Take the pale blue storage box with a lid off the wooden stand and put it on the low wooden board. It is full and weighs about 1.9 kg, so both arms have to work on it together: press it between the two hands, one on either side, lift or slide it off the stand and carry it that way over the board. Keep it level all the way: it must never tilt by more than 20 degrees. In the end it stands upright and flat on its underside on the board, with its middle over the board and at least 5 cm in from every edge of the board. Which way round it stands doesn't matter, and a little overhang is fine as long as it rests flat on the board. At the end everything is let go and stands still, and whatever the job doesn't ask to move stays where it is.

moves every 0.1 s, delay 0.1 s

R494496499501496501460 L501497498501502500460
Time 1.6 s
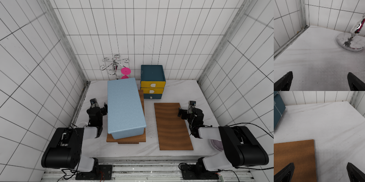C549 R601684367511546588599500488095 L433673366474533591595492530094

R488493498501493501460 L503494496501504500460
R479487496502487502460 L505490491502508501460
R473482494503483502460 L506484489503511501460
R466478492503478502460 L507480486504514501460
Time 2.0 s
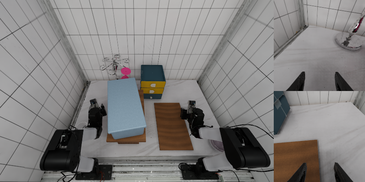C549 R598682366505545589600502493042 L434672365477532592596492527043

R460479490503474502466 L510479485504516502465
R454480488502471503482 L513481482504518502481
R451481488502470503500 L515482481503519502500
R450480488502469503500 L515484481502520502500
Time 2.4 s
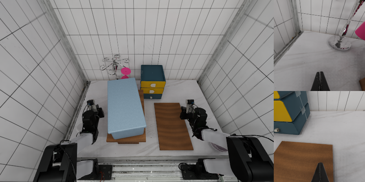C549 R588675364483541590599505516000 L435664360488526596599492514000

R449476489504469503500 L516484481502520502500
R450471490505469503500 L517486479502521502500
R449470489506469504500 L518488478501521502500
R450470489506469504500 L518488478501521502500
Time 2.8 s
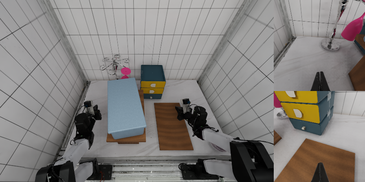C549 R573668361454538581588509546000 L437656354505521598600493496000

R451470487505469504500 L519487478501521501500
R452470487505469504500 L519487478501522501500
R452472486505469504500 L519486479501522501500
R453475485504469504500 L520483480502522501500
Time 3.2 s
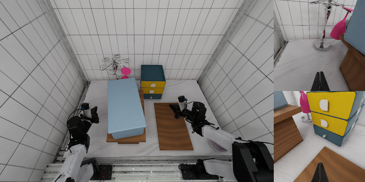C549 R561660359434531569574509567000 L439652349519519596598495482000

R453479484503469503500 L520478481504522502500
R455478484503469503500 L520474482505522502500
R455476483503469503500 L519473482506522502500
R457476483503469504500 L519473482506522502500
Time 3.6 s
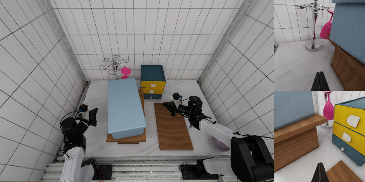C549 R548652357416526548552508585000 L443647344535517592594496465000

R458476482502470504500 L519474482506522502500
R460476482502470504500 L520473483506522502500
R462477482502471503500 L519474484506521502500
R473484484501478502500 L515480488504517501500
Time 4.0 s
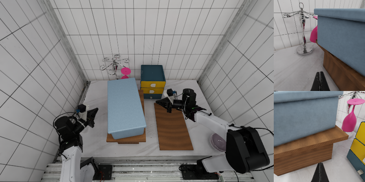C549 R533642354404520521522504597000 L447640340552513584585500447000

R478488484500480502500 L513483490503515501500
R481491485499482502500 L512485491503513501500
R481490488499483502500 L510485492503512501500
R483490488499484501500 L508487493503510500500
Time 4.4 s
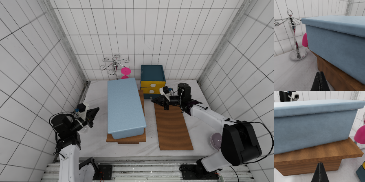C549 R528638352402518507507502600000 L450636338561511578579502438000

R486491488499486501500 L507488494503509500500
R488493489498488501500 L506489495503507500500
R490497489498490501500 L505488496503507501500
R493499491497492500500 L504489497503505501500
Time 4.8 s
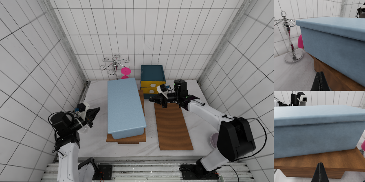C549 R524635351401516495495500600000 L452635337567511574574502433000

R493498492498492500500 L504489497503505501500
R492496493498492501500 L504490496502505500500
R491495492498491501500 L505490496502506500500
R493497492498493501500 L504490497502505501500
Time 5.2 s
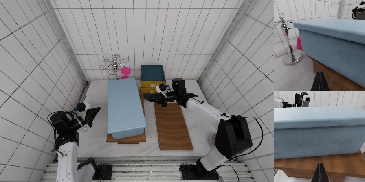C549 R522634350402516491491500600000 L453634337568510572573503431000

R495499492498494501500 L503492497502504501500
R497500493497496501500 L503493497502504500500
R497500493497496500500 L503494498502503500500
R497501494497497500500 L502494498502503500500
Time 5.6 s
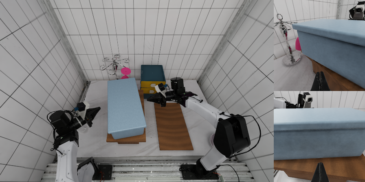C549 R521633350402516489488500599000 L453633337570510571571503430000

R497500494498497500500 L501494498
R498500496498497501500 L501494499
R499500498 L500497500
hold
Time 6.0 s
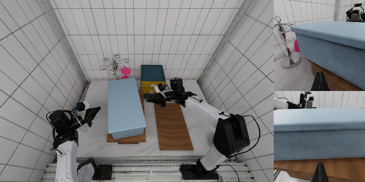C549 R521633348402515486486502599000 L454631336571509569569504428000

hold
hold
hold
hold
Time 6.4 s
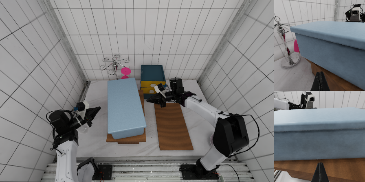C549 R521633348402515485485502599000 L454631336572509569569504428000

hold
R490497494500498500500 L512498500499505500500
R481495488500496499500 L524496501499511500500
R481495488500496499500 L523496501498511500500
R480495493 L523497501498507500500
R483498499 L520499501498503499500
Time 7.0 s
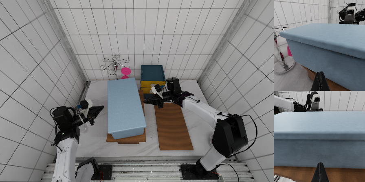C549 R516631344403514479479501598000 L459630337578509563562506422000

R484499502499503499500 L518499502
R483495503500503499500 L515496503
R484492504500504499500 L513495505497497499500
R486489506500504499500 L511492505497497499500
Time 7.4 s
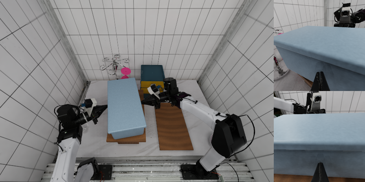C549 R510630342404515478478503597000 L466628337580509559559506419000

R488487506501504499500 L510489504497497499500
R493491507501504499500 L504489504498496500500
R494493505502503500500 L503493502499497500500
R494493504502503500500 L503494500
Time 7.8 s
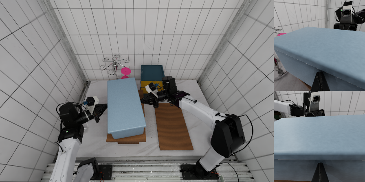C549 R509628343403515479479505598000 L467626338579510560560504420000

R494494503503502501500 L504495499
R494494503503502501500 L504495499
R495494503504502501500 L504495499
R494494503504502501500 L503496499
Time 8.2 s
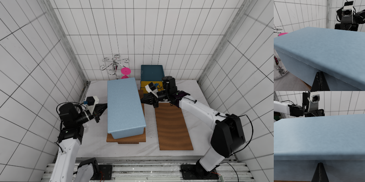C549 R509628343403515479480506598000 L467626339578510561561504421000

R494494503504502501500 L503496499
R495494503504502501500 L504496499
R495494503504502501500 L504496499
R495494502504501501500 L504496498
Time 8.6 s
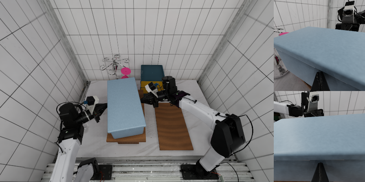C549 R508628343403516480480506598000 L467626339577511562562503422000

R496485501505501502500 L504488497502503500500
R496476500505500502500 L504480497503503500500
R498471496506498504500 L504473496507504501500
R500468491508495506500 L504471494512505503500
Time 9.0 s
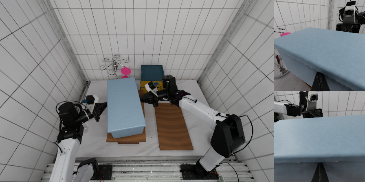C549 R508626344403516481482505598000 L467624339577511563564502423000

R502472487508493507500 L505468492516505504500
R503466484509491509500 L505462492520506505500
R503467484509491509500 L504462492520506505500
R503467484509492508500 L505463492520506505500
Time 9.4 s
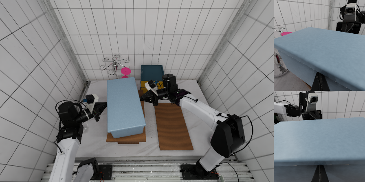C549 R508625344403516482482505598000 L467624339576512563564501423000

R503467484509492509500 L505463492520506505500
R503467484509492509500 L505463492519506505500
R503467484510492509500 L505463492519506505500
R503467484510491509500 L504463492520506505500
R503468484509492509500 L504465492519506504500
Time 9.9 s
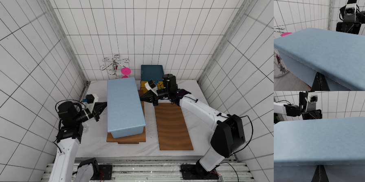C549 R508624344403516482482505598000 L467622339577511563563503423000

R503468485509492508500 L505470492517505504500
R502470487509493508500 L505476493514504503500
R502473488508495506500 L504482495511503503500
R502480490507496505500 L504488496508503502500
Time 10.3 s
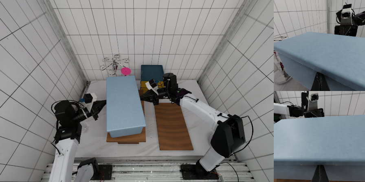C549 R508621343403513478478502598000 L467617338578507563562511422000

R501485492505497504500 L503493498506503501500
R501488494504498503500 L503495498505502501500
R500490495504498502500 L503495499505502501500
R500490496504499502500 L503496499505502501500
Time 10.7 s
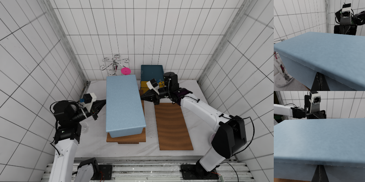C549 R509619342403512476476500597000 L467616338578506562561513422000

R500491496504499502500 L503496499505502501500
R500492496503499502500 L503496499504502501500
R500492496503499501500 L503497499504502501500
R504503499500503498500 L508501501501502501500
R507514502496506494500 L513505503498503501500
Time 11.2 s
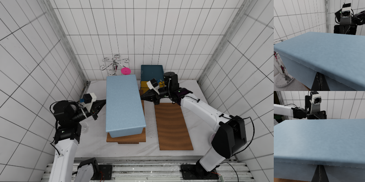C549 R509618342404511476476498597000 L467615338578506562561514422000

R514513501496508493500 L522504504498505502500
R518513499497509493500 L528503504498507502500
R525510497498511492500 L534501504498509504500
R529507494498511492500 L539499503499510505500
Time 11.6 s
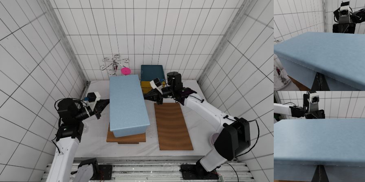C549 R514618343403513481481500598000 L472616339581509558557513419000

R534506493499512492500 L545497502500511506500
R537508491498512492500 L549498501500512506500
R528512491497509493500 L540500500500511505500
R528517490496509493500 L540501501500511505500
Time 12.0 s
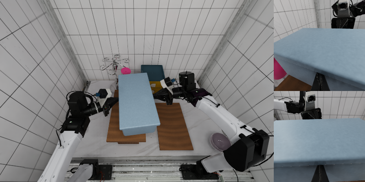C549 R527614342402517495495498600000 L485614340586514549547513413000

R529520490495509493500 L543499501501511506500
R526521490495508494500 L541497501502511505500
R528518489495508495500 L544496500503512505500
R529516488496507495500 L547495498503514505500
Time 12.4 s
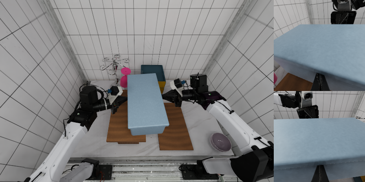C549 R538614342403522508507496600000 L496615341589522541539512409000

R525517489495505496500 L544493498504513504500
R526513487495505497500 L547493496504514504500
R526510485495504499500 L550493494504515503500
R523509485494502500500 L548492493504515502500
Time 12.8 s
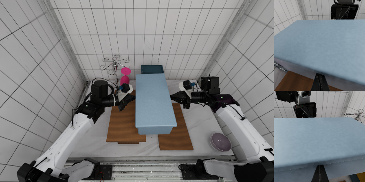C549 R550614341406526522520492598000 L508615343590530531529512405000

R523506484495502501500 L551492492504516502500
R523503482494501503500 L553492490504516503500
R519500482495499504500 L550490490504515502500
R520500484493499507500 L554490487505516501500
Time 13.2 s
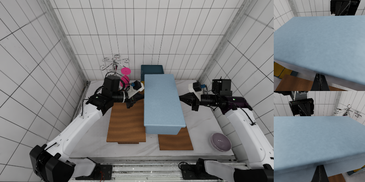C549 R560614341409529531530491595000 L518616345590536523521511403000

R520501486492498509500 L556491485504517501500
R516503487490497511500 L553490485505516499500
R517505487489498513500 L556494485504516500500
R516507485489498515500 L557498483504516500500
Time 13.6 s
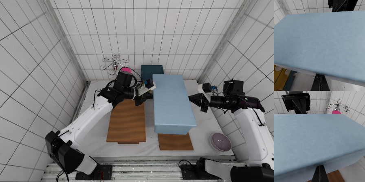C549 R573615341415533542539486591000 L531617345589544514511510401000

R512505484489497517500 L553496484504515499500
R509511482487497518500 L553500483505515498500
R506517481486498520500 L553503481505515498500
R502518480485498521500 L551500482505514497500
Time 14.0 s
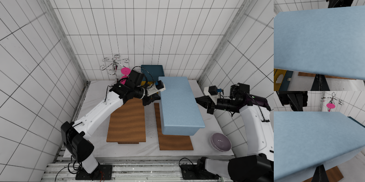C549 R582620342419536546544484589000 L540621345586550508504508400000

R502524482486499521500 L552506482505514497500
R500530483487499520500 L553511481505515497500
R495525483487498521500 L548506481505514495500
R492528482488499520500 L547510480505515495500
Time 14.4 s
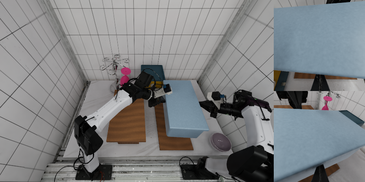C549 R591629341422537550547481586000 L548629345582557502499505400000

R488530481489499520500 L546513478505516495500
R485525480487499521500 L543504479506515493500
R483527479487499521500 L543508478505516493500
R481529479488499521500 L543511478504516493500
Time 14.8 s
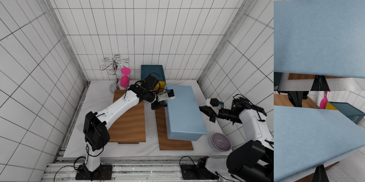C549 R595639341424539552547477585000 L552640345577564497495502400000

R479526479487499523500 L542505478505515492500
R476529478485499523500 L540509478504515492500
R475531479485498523500 L539510478503515493500
R474530478485498524500 L539506478503515492500
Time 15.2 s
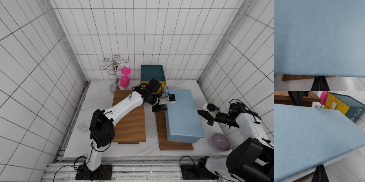C549 R597650340426541554547473584000 L553651345571570493491499400000

R472532476483498525500 L541510477503516491500
R469534475483497526500 L542511476503516490500
R468529474483497527500 L542504476504515486500
R467524474483497528500 L543497476505514482500
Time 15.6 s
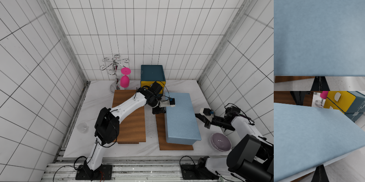C549 R597660340427542555547472584000 L554661346565575489488496401000

R467518474483498528500 L543493475505513480500
R466516473483498528500 L543494476505513480500
R466516472482498529500 L542493476505513481500
R465516471481498529500 L540493476504512482500
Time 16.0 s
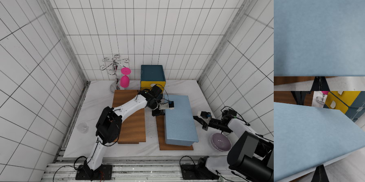C549 R597667340428542555546470583000 L554668346564576488487496401000

R466516470480498528500 L538496476503512484500
R464516468478497528500 L534502475502511486500
R463515466477497529500 L532504473501511488500
R462516465476497529500 L528508472500510490500
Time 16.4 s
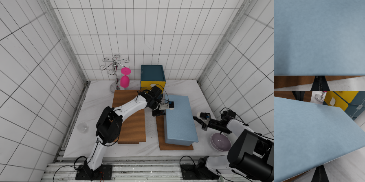C549 R599670341429542557546467582000 L555669347567574490487499401000

R461515464476497528500 L525511471499510492500
R461516463476497528500 L524514471498510493500
R462518463475497527500 L522517471497509494500
R462519463475497527500 L521519471497509495500
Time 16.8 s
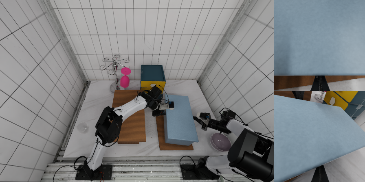C549 R599670342429542557546466582000 L556669347568573491486500401000

R463521462474497526500 L520522471496509496500
R463522462474497526500 L519524471496508497500
R463521462474497526500 L519523471496508497500
R463521462473497526500 L519523471496508497500
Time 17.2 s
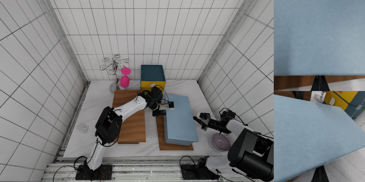C549 R599671342429541557546466582000 L556669347568572491486501401000

R463521461473497526500 L518523471495508498500
R463520461473497526500 L518523471496508498500
R463520461473497525500 L518523471496508498500
R463520461473497525500 L518523471495508498500
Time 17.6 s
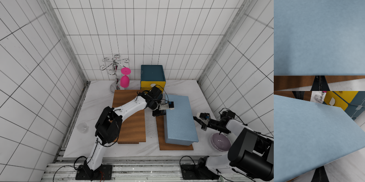C549 R599671342429541557546465582000 L556669347568572491486501401000

R463520461473497525500 L518523471496508498500
R463520461473497525500 L519523471495508498500
R467525461472498523500 L509531473494506502500
R472529461472499520500 L499539476492504507500
R475534461471500517500 L490547478491501511500
R479538461471501514500 L481555480489499516500
R487536460471501513500 L473550483489498516500
R494534459472501512500 L465545486489498517500
R500526459469504516500 L460539487490498516500
R503517461466506520500 L457532486489498515500
R502503467469506519500 L460515489491498513500
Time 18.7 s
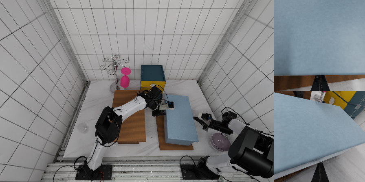C549 R604670341430540559548466581000 L555668347569572491485502401000

R499494472473505519500 L465500491492498511500
R494487476476504517500 L474488490493499509500
R492484478478504515500 L480481491494499508500
R489485477479503514500 L481486489493499509500
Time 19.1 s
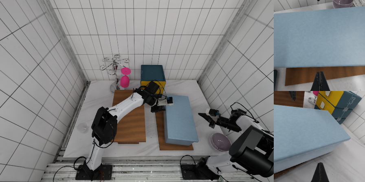C549 R608660344431538562551465579000 L554655350574567494484508402000

R488490477480502513500 L480496489492498510500
R487507475476502515500 L477518487489497514500
R487522474473502516500 L476536487487497517500
R488531473472503517500 L476547488486496518500
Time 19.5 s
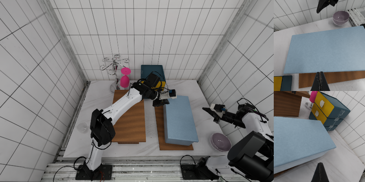C549 R609647345432535565550457575000 L556639350579561496483515403000

R489533474472503516500 L476549490486496518500
R490533474473503515500 L477549491487496518500
R489533474472503515500 L477549491487496518500
R489532476473502514500 L478547492488496517500
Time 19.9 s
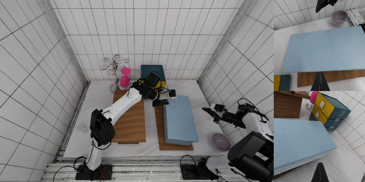C549 R608647344432535564551460576000 L555640349578563495483513402000

R490527479476501512500 L481543494489496515500
R491518483482501509500 L486532495492497511500
R491509485487500507500 L491521497495499507500
R492503489491500506500 L496514498496499505500
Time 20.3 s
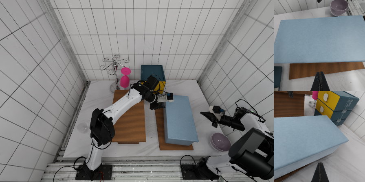C549 R607655340430540559555477581000 L550649347570571492485503401000

R494499492494500505500 L499508499498500502500
R495498495496500504500 L501505500
R497498497
R499498499 L502498500
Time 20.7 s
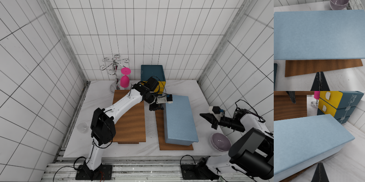C549 R606655338428541557555484582000 L549651347568572490485501401000

L502498500
R501499502 L501498500
R501499502 L501498500
R501499502 L502498500
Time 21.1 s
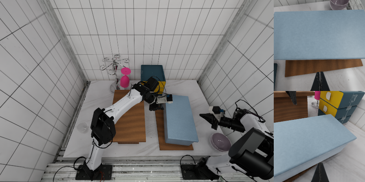C549 R605655338428541556556486582000 L549651347568572490485501401000

R501499502 L502498500
R501499502 L501498500
R501499502 L501498499
R501499502
R501499502 L500498499
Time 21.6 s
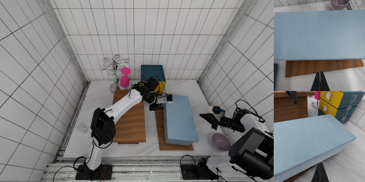C549 R606655338428541556556486582000 L549651347569572491485501401000

R501498502 L500498499
R501494502502500499540 L500494499499500500540
R501491501501500499540 L500490499499500500540
R500487500501500500540 L500485499499500500540
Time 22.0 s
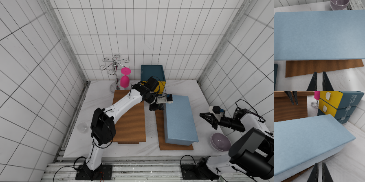C549 R606655338428541557555484582019 L549651347569572491485501401018

R498484499500500501540 L501482499499500500540
R497484497499500501540 L500485499499500500540
R496485496499500502537 L499490498498500501538
R496489496499500502521 L499497497497500502522
